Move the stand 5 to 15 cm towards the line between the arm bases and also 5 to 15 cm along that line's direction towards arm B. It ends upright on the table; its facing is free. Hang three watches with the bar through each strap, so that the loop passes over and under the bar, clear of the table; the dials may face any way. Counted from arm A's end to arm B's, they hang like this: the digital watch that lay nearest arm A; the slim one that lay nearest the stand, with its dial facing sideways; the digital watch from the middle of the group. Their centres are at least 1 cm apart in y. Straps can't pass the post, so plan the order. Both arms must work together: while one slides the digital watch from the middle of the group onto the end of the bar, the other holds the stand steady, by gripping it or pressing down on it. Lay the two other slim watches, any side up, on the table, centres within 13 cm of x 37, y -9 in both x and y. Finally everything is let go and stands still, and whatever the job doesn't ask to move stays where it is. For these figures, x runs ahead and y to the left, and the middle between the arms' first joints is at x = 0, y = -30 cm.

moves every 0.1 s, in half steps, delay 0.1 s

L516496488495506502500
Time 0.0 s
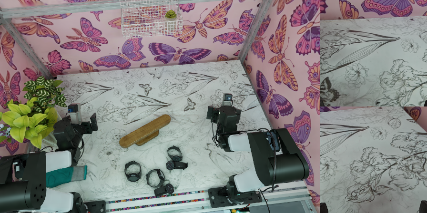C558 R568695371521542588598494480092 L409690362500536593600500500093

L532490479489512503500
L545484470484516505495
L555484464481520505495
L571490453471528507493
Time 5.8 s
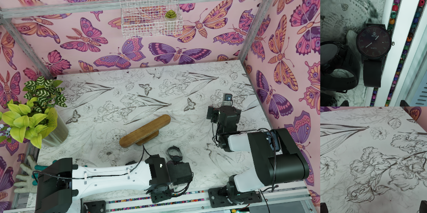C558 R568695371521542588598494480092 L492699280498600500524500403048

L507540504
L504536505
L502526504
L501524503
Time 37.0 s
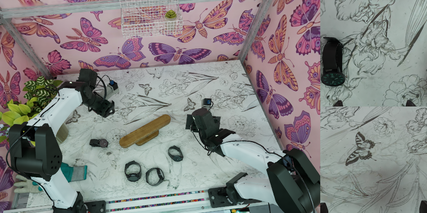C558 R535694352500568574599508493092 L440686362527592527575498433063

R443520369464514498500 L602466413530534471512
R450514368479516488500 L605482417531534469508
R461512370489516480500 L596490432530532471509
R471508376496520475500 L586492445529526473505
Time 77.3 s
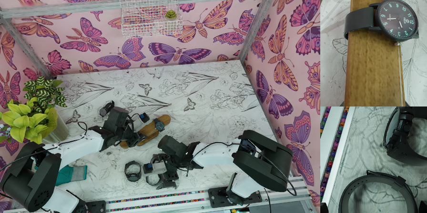C558 R486710294437574475470508595092 L476700341557575534552500415049

R491520504
R494516503
R496512502
R496510502
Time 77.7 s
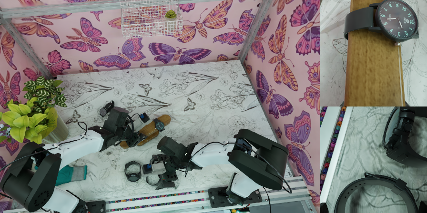C558 R486711294437573475470507595092 L476700341557575534552500415049

R496510502
R497510501
R497510501
R499510502
R498510503
R498510503
R498510503
R498510503
R498510503
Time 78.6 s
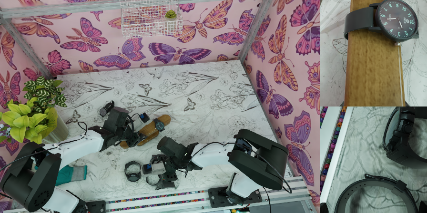C558 R485712294437573475470507595092 L476700341557575534552500415049

R499508502
R498504503
hold
hold
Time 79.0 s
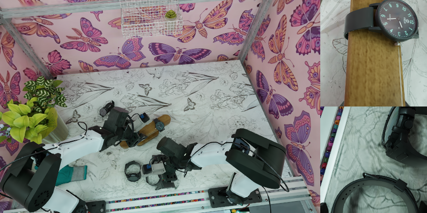C558 R485713294437574475471508595092 L476700341557575534552500415049

hold
R499500502500500500495
R499500502500500500495
R497500501500500500491
R498500499500500500491
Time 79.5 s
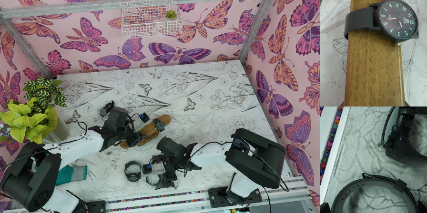C558 R485713294437574475471508595086 L476700341557575534552500415049

R497500501500500500491
R499498502500500500491
R499498502500500500491
R497498501500500500491
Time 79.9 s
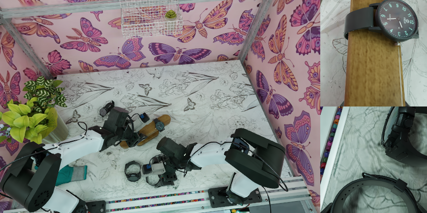C558 R485713294437574475471508595071 L476700341557575534552500415049

R498498499500500500491
R497498501500500500495
R499498502500500500495
R499464502500500500495
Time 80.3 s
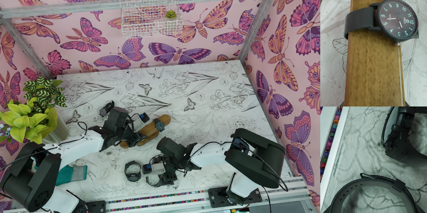C558 R485713294437574475471508596070 L476700341557575534552500415049

R497430501500500500506
R505402503497504501500
R508384509496506502500
R545404518478526490500
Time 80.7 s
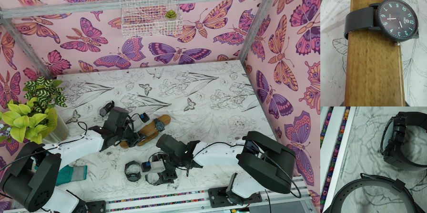C558 R485704295436573476472507596070 L476700341557575534552500415049

R577426527460546477500
R601444532445562471500
R609446527439566470500
R608442524435568472500
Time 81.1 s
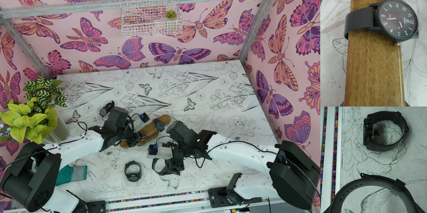C558 R497692304437576483504525597070 L476700341557575534552500415049

R606440521434568474500
R599442519435566477500
R594446517435566477500
R582454521434566479500
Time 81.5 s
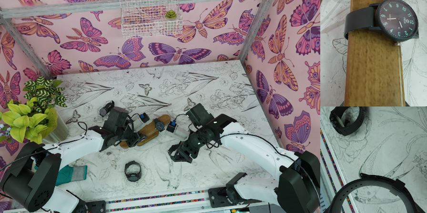C558 R511686313440579486540544581070 L476700341557575534552500415049

R571462524432566478500
R558476531431566479500
R548480537434568479500
R537488548437570478500
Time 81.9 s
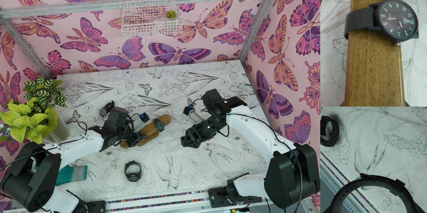C558 R523682322444581484569556545070 L476700341557575534552500415049

R528494555438572476500
R518504565439574474500
R512512571439574474500
R500520581438576472500
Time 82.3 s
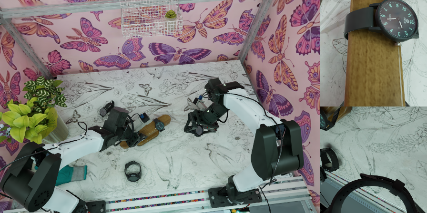C558 R526684335447582480584554500070 L476700341557575534552500415049

R493528586438578472500
R487532587438580472500
R486534586438580472500
R484532585438578472500
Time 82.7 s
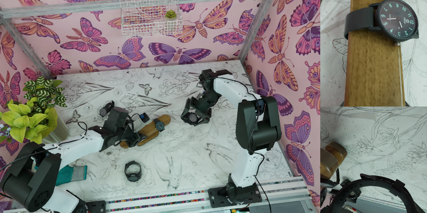C558 R524690351449583477581538456070 L476700341557575534552500415049

R484530581440576473500
R486522557443566475500
R487516534448558478500
R484504500460538482500
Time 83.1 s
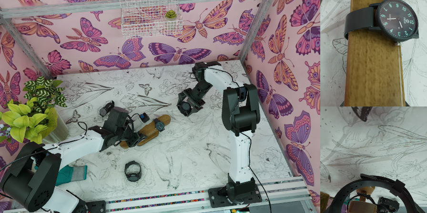C558 R520698369450583475560513421070 L476700341557575534552500415049

R480498482470524488500
R475494467479512493500
R473494466484506496500
R479496468488504498500
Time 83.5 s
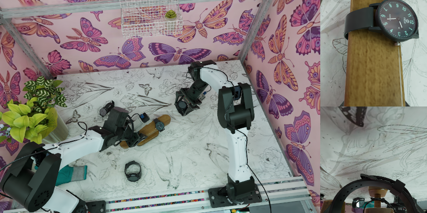C558 R516699369451583473553503415070 L476700341557575534552500415049

R485494471490502497500
R491490479494502499500
R494484485
R499482486
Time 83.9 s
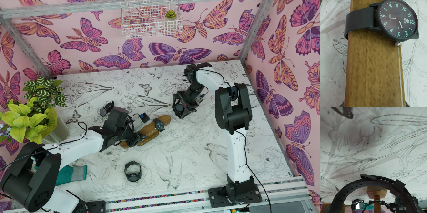C558 R514701367452583471552501415070 L476700341557575534552500415049

R502480485
R502480485
R502478485
R502478485
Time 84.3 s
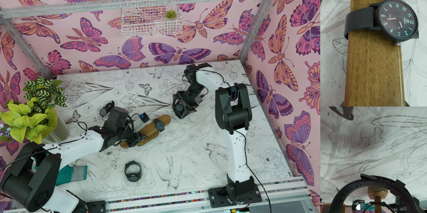C558 R514702367452583471552501414070 L476700341557575534552500415049

R502478485
R502478485
R502478485
R502478485
R502478485
R502478485
R502478485
R501480487
R501482489
R499490493
R498496495
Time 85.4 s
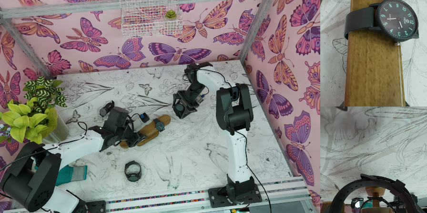C558 R515699365452583471552500414070 L476700341557575534552500415049

R498498496
R498498496
R489496491
R480496486
R474494485
R468492487
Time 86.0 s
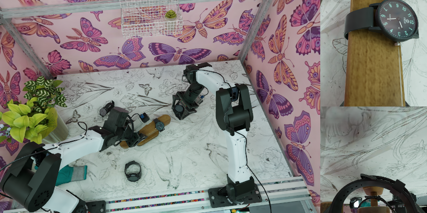C558 R513699363452582469552498415070 L476700341557575534552500415049

R468494491
R468496491
R467498493
R465498494
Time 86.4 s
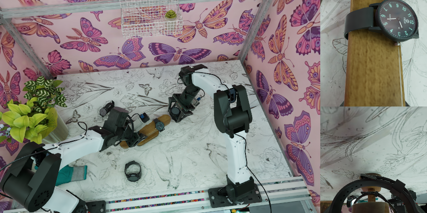C558 R508698359453582468553497415070 L476700341557575534552500415049

R463498493505504503500
R463500493505504503500
R465498494505504503500
R466498499505502503500
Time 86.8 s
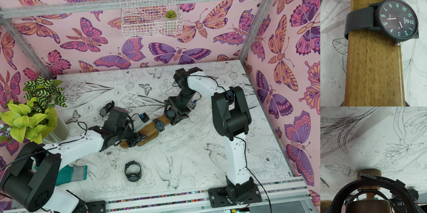C558 R503698356453582468552497415070 L476700341557575534552500415049

R473498503504502505500
R477504503504502505500
R483506502
R484510500
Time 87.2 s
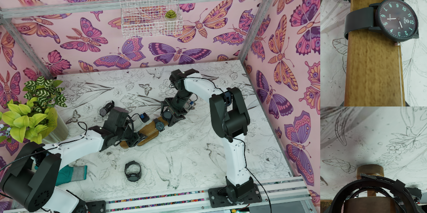C558 R500699355452582468552497415070 L476700341557575534552500415049

R483510502
R485512503
R486512504
R491508504
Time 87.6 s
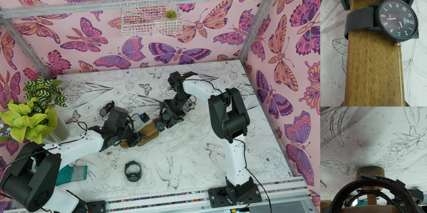C558 R498701354452582469552498415070 L476700341557575534552500414049

R494504506
R497502505
R497502505
R497502505
R497502505
R497502505
R497502505
R497502505503500499520
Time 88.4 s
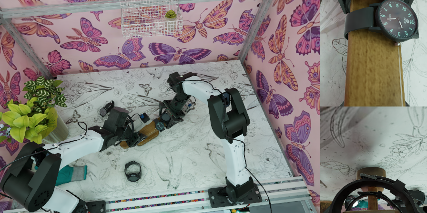C558 R498701354451582469552499414070 L476700341557575534552500414049

R497502505503500499520
R498502503502500501512
hold
hold
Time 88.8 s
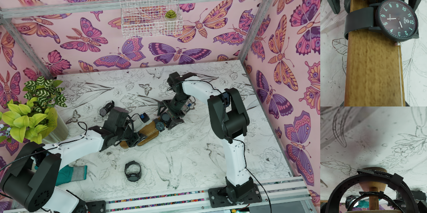C558 R498701354451582470552499414089 L476700341557575534552500414049

hold
R513488510
R529476518
R537464523
R547454531
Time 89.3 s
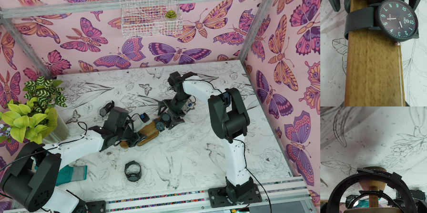C558 R499700355451582470551499414089 L476700341557575534552500414049

R553446528
R558440524
R556442518496496495500
R561454518500496496500 L500488500
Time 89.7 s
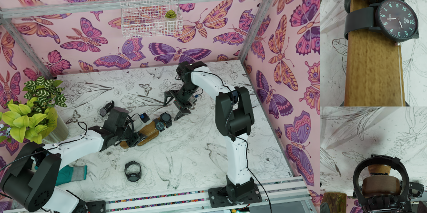C558 R507688363448582475550505413089 L476700341557575534552500414049

R566470517505494496500 L500474500
R565486516506494497500 L507468495500510500500
R558486519511494497500 L515464490500522500500
R545484518513494498500 L525466484503536499500
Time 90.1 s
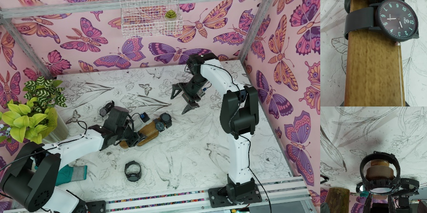C558 R514684366448582476549506413089 L476699340556576532551499414049

R536482518514494499500 L537468480503548495500
R528480516514494499500 L547470478505556491500
R526480515513494498500 L551472478504560489500
R521484512510496499500 L553472475504562489500
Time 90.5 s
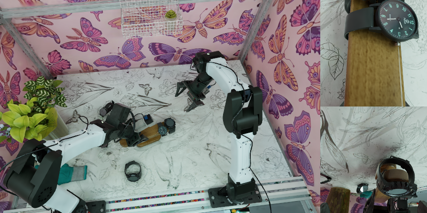C558 R519683368447583480550511414089 L479699338559578519532499405049

R516488509506496497500 L553472471504564489500
R511492504505496496500 L555472464502564488500
R511492504505496496500 L555474460501564487500
R510494503 L554474457498564487500
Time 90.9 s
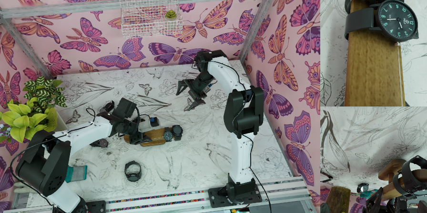C558 R520682369447583481550512415089 L485698336562578503505499400049

R510494503 L552474456498564487500
R510494503 L550476452495564488500
R510494503 L547476449494564487500
R510494503 L541476448493558489500
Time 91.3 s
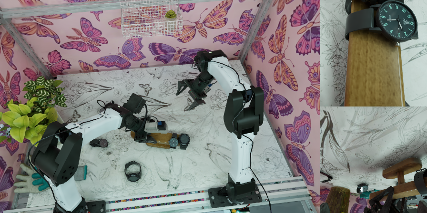C558 R520682369447583481551512415089 L493698334560579487477501403049

R510494503 L536478449491552488500
R510494503 L525480452490544490500
R508494502 L518482455487536490500
R508496502 L514488460487526490500
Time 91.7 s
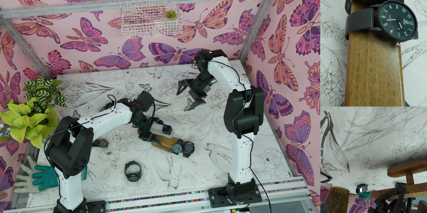C558 R520681369449584481552513415089 L497698331557579476458503409049

R506498501 L511494460486518492500
R503498502 L507494463486512492500
R503498502 L505498466485508494500
L504504468484506496500
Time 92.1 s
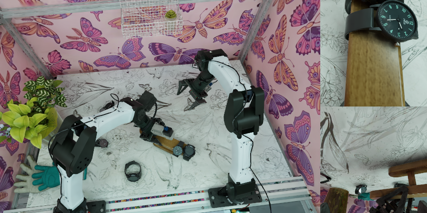C558 R521681369449584481552513416089 L498698330557578474453505412049

L503506470484506496500
L503510470484506496500
L501514470486506497500
L498514471486506497500
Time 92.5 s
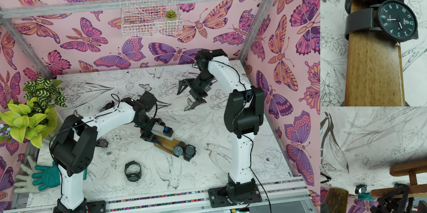C558 R521681369449584481552513416089 L499699330558577473453505412049

L498512471487504499500
L496512470487504499500
L495512472486504501500
L493512471486504501500
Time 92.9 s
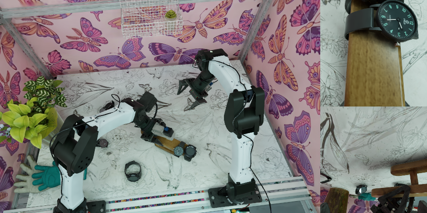C558 R521681369449584481552513416089 L500699330559576473453505412049

L493512471487504502500
L493512471487504502500
L493512471486504501500
L493512471487504502500
L493512471487504502500
L493512471487504502500
L493512471487504502500
L493512471487504502500
L492510473487504502500
L492510477489504503500
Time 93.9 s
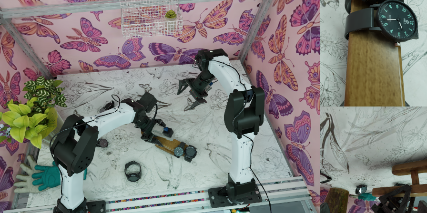C558 R521681369449584481552513416089 L500699329560575471452505412049

L492508482491502504500
L493508484493502505500
L493508484493502505500
L492508486493502505500
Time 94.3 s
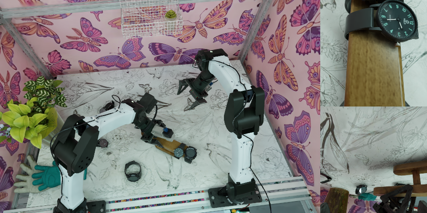C558 R521681369449584481552513416089 L500699328560574470451504413049

L492508486493502505500
L492508486493502505500
L492508486493500505500
L492508486493500505500
L492508486493500505500
L492508486493500505500
L492508486493500505536
L492508486493500505536
L495504493495500504521
L502494505
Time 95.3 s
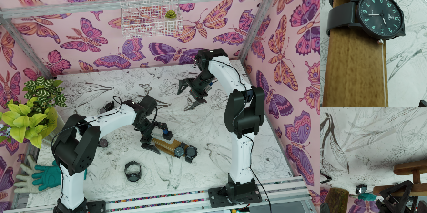C558 R521681369449584481552513416089 L498702325557574465451497413084

L505488512505500496500
L505488512506500497500
L497466517506500497500
L490442522505500496500
L485416526506498497500
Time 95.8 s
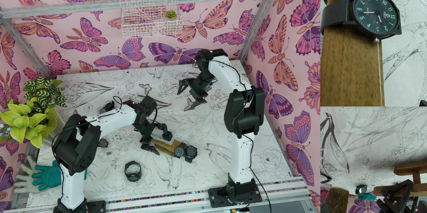C558 R521681369449584481552513416089 L498701324556575464450495413084

L486394529507498495500
L481380517509488500500
L478366506511480509500
L473386487511458525500
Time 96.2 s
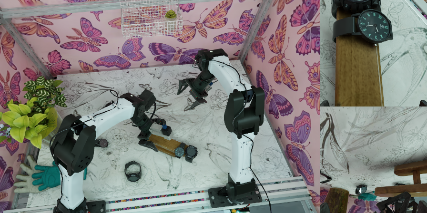C558 R521681369449584481552513416089 L496689325555575464452493413084

L467414481513438542500
L460446473511424554500
L454468472508414562500
L451478481509408565500
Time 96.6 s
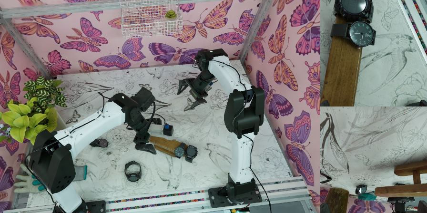C558 R521681369449584481552513416089 L492679317544587478478486403084

L446480486514404565500
L445480487516402564500
L443478486517402563500
L444478489523402552505
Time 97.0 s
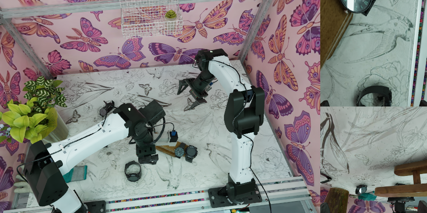C558 R521681369449584481552513416089 L487681309520597487515484402084

L448478491530402540505
L450492488543402513500
L449502480557402489500
L457508483568404469500
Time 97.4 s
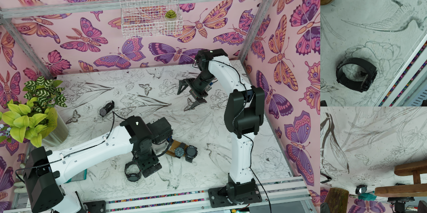C558 R521681369449584482552513416089 L478683300499600497554498416088

L480508498577404454500
L504506518571414453500
L513502530562422455500
L519494536557430456500
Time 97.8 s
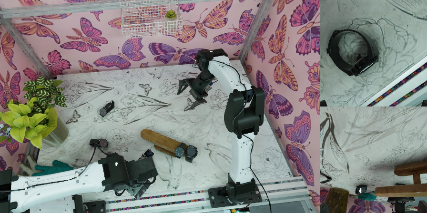C558 R521681369449584482552513416089 L469690290503597522579512440088

L515490529554436457500
L505494519558436455500
L500498512559432453500
L499494513556436454500
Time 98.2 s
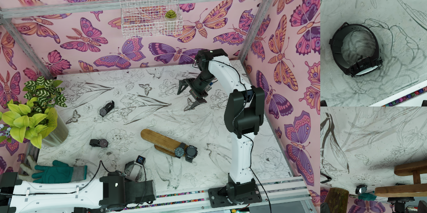C558 R521681369449584482552513416089 L467696287503591541592513463088

L505488519552438453500
L510484524547448458500
L509484521540456463500
L509480521535466467500
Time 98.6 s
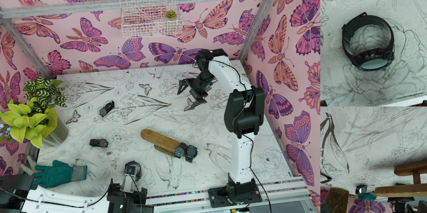C558 R521681369449584482552513416089 L465700284501582557599508487088

L508480523530472471500
L508476523526480478500
L507474525522486482500
L510474524521492484500
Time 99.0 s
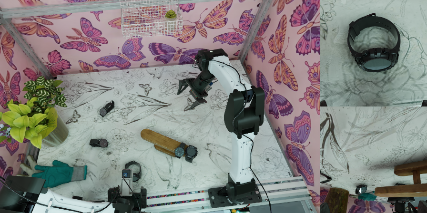C558 R521681369449584482552513416089 L464701284500578562600502499088

L511472522520496486500
L511474522519498488500
L511474522518498489500
L511474522518498489500
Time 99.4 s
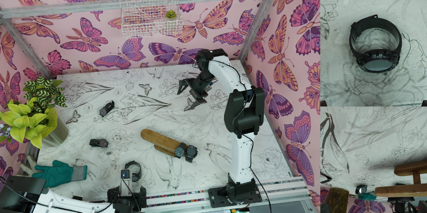C558 R521681369449584482552513416089 L464701284500578563600500501088

L511474522518498489500
L511474522518498489500
L511474522516498488500
L511474522516498488500
L511476520515498490500
L510476519515498490500
L511476518513498489500
